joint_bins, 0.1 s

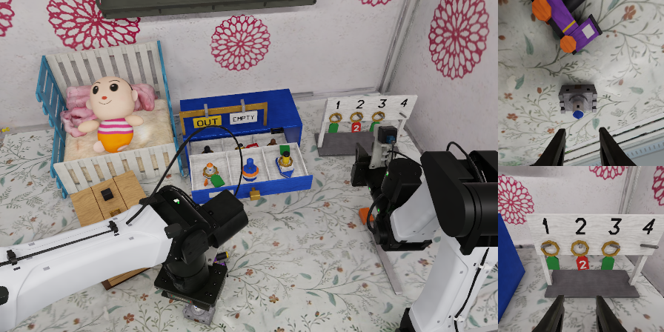R joints -9 105 25 74 -1 -1, 426 -367 114, 99 -13 -10, -13 -99 1, 33. L joints -57 99 73 -64 1 -29, 161 43 84, 0 -1 -100, -48 -88 1, 35. Camera -119 2 745, 65 -12 -76, -18 -98 0

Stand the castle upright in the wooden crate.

128 128 128 128 128 128 95 129 128 125 132 127 127 101
